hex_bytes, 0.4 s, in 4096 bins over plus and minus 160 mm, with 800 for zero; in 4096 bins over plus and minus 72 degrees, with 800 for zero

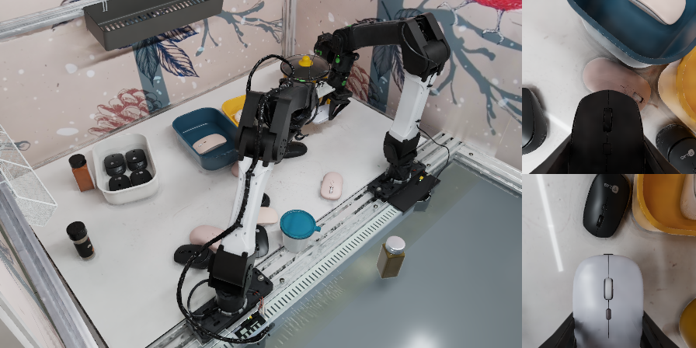R 194 754 1094, -23 97 -11, -55 -4 83, 56. L 11 780 925, -46 87 15, 28 -2 96, 60. Camera 859, 0 68 73, 100 1 0

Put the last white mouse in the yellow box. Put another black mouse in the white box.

CE3ADC8AA83A7A78308BED4E6AF9508548126C9840
